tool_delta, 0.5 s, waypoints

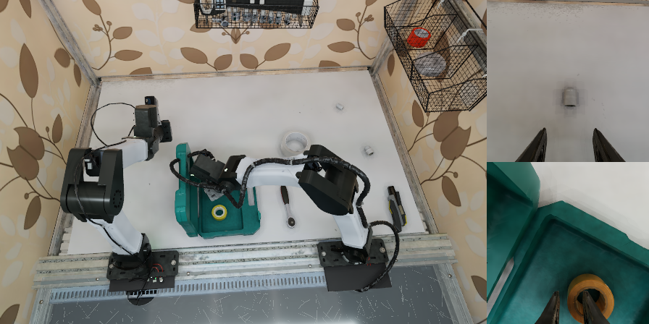R -84 883 403, -23 91 34, 83 0 56, 21. L -284 837 603, -8 66 75, 99 0 10, 44. Camera 917, 0 87 49, 100 0 0

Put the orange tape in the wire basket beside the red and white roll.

R497502503499499499488 L500500500500500500501
